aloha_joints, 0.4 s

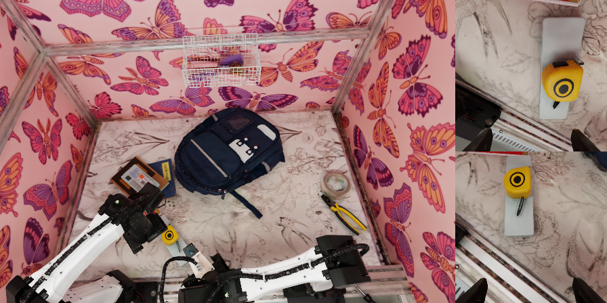R joints 98 90 63 -42 35 56, 50 49 131, 52 37 -77, 57 -82 -1, 80. L joints -34 68 58 -79 0 -71, 145 206 137, 0 -1 -100, 59 -80 0, 71. Camera -96 -45 983, 54 -1 -84, -5 -100 -3
[-0.590, 1.193, 1.004, -1.381, -0.002, -1.232, 0.77, 1.702, 1.571, 1.105, -0.733, 0.604, 0.977, 0.86]

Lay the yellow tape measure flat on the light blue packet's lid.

done
